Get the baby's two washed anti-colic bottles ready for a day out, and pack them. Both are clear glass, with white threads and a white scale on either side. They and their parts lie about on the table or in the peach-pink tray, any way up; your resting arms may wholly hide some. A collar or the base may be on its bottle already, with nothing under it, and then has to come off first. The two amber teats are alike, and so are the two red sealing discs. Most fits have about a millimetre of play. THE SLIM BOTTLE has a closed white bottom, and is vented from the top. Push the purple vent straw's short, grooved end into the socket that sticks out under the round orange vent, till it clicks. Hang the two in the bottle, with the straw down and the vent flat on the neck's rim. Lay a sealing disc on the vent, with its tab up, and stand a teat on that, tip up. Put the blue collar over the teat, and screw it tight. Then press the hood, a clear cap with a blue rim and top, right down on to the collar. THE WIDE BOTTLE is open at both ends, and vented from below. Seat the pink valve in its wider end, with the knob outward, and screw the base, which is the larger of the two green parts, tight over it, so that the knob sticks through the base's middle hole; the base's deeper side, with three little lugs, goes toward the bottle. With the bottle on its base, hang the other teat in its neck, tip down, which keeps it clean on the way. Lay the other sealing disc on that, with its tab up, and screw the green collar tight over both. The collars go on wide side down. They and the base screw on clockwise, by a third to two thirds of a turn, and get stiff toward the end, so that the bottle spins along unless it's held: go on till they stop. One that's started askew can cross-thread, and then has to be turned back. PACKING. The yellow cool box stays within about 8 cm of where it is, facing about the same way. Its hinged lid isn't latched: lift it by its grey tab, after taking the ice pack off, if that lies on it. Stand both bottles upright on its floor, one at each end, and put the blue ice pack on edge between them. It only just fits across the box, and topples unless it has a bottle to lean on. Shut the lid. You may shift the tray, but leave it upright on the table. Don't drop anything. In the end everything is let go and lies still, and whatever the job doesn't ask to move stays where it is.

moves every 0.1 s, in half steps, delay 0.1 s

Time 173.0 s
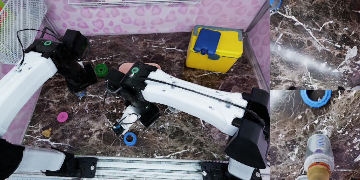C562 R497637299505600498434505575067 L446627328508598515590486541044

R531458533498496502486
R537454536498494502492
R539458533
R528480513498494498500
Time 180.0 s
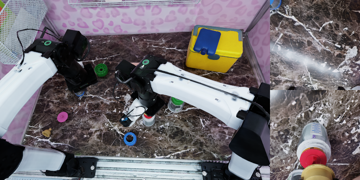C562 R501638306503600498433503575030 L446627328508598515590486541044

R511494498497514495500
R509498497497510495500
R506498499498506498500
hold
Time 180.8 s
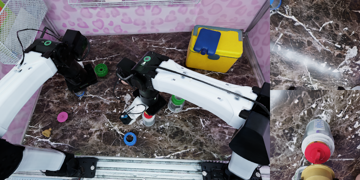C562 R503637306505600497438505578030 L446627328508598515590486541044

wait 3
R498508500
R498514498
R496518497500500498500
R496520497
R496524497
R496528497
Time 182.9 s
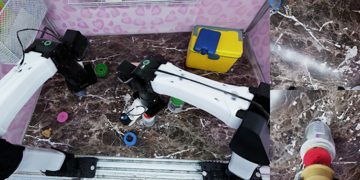C562 R503640305505600497439505579030 L446627328508598515590486541044

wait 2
R500506500
R498510500
R498510500
R500508500
R500506500
R500506500
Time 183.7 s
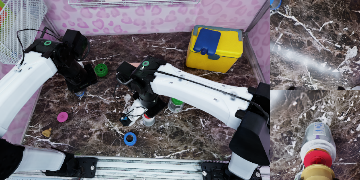C562 R503640305505600497439505579030 L446627328508598515590486541044

R500504500
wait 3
R500508500
R498514500
R498516500
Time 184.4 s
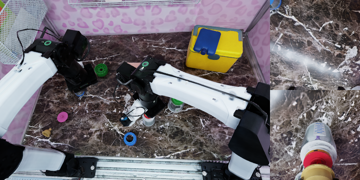C562 R503641305505600497439506579030 L446627328508598515590486541044

R498516502
R498512502
R498510502
R498510502
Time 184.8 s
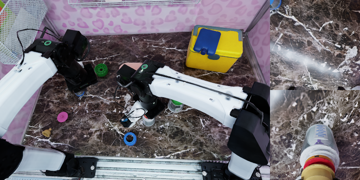C562 R503644305506600496439506579030 L446627328508598515590486541044

R498510502
R498510502
R498510502
R498510502
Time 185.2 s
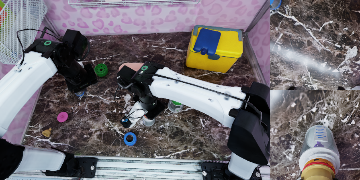C562 R503645305506600497439506579030 L446627328508598515590486541044

R500500500
hold
R500498500
hold
R500498500500500500516
R500498500500500500516
R500498500500500500511
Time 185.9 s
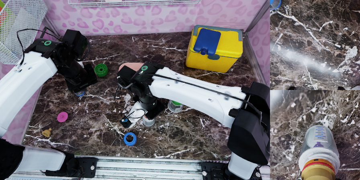C562 R503645305506600497439506579039 L446627328508598515590486541044

hold
hold
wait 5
R498476500500500500537
R494454497500500500537
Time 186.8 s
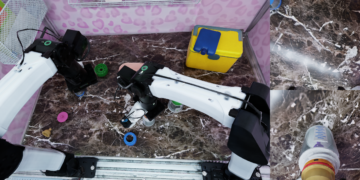C562 R503645305506600497439506579054 L446627328508598515590486541044

R482452489500500500520
R474462475
R464498458
R456524448497502495500
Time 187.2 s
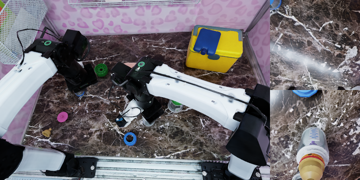C562 R498638303503600498438503578082 L446627328508598515590486541044

R464528460
R460532461500506500500
R457538465502508502500
R455544462504506503500
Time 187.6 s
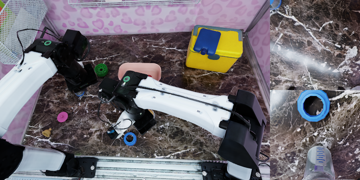C562 R492642295506600497438506578082 L446627328508598515590486541044

R464538470
R471532479502506502500
R474524486502506502500
R478524484502506502500
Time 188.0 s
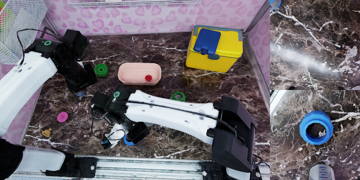C562 R486648289506600498438506578082 L446627328508598515590486541044

R479524482
R482520485
R487516492
R491516494
